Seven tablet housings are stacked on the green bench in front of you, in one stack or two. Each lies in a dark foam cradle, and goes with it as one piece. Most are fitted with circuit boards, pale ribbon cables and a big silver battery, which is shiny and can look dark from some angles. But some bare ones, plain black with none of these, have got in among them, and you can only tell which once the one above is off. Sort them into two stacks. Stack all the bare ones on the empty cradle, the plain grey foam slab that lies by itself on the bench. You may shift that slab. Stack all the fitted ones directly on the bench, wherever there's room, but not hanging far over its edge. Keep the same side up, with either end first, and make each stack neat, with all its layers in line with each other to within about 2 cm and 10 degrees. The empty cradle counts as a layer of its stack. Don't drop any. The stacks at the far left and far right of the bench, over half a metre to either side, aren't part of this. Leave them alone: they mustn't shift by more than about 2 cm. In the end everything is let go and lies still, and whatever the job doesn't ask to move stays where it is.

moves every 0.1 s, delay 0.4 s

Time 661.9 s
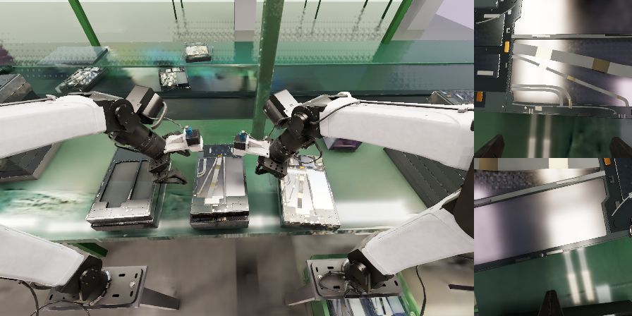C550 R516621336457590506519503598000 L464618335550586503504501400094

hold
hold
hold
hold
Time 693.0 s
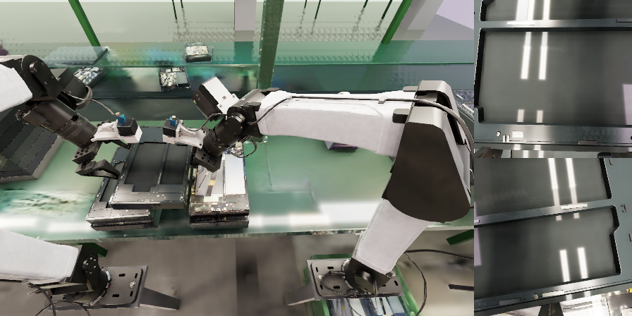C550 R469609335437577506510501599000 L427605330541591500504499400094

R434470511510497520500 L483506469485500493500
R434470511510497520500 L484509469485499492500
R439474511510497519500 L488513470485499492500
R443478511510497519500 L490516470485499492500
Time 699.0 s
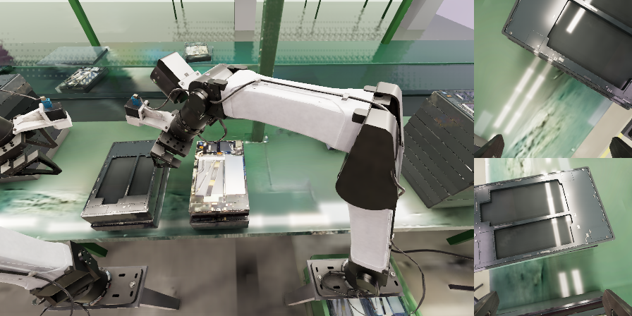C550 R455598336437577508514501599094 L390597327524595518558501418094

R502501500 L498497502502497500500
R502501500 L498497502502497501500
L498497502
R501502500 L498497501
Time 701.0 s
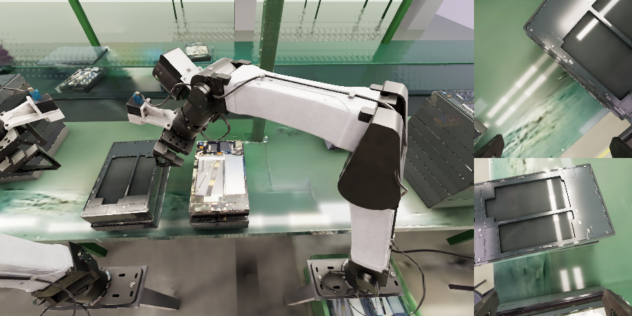C550 R456597336438578507514502599094 L390594327522594526570503429094

done
